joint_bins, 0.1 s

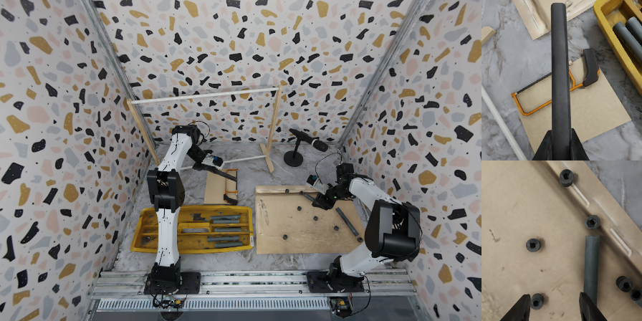R joints -10 93 59 -47 -23 -58, 309 -296 82, 20 35 -92, 77 -63 -7, 43. L joints -6 134 131 -90 34 115, 427 170 157, -10 -56 -82, -88 44 -19, 14. Camera -125 66 894, 64 -2 -77, -1 -100 1

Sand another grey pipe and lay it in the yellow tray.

125 130 129 128 128 127 119 128 128 128 128 128 128 0
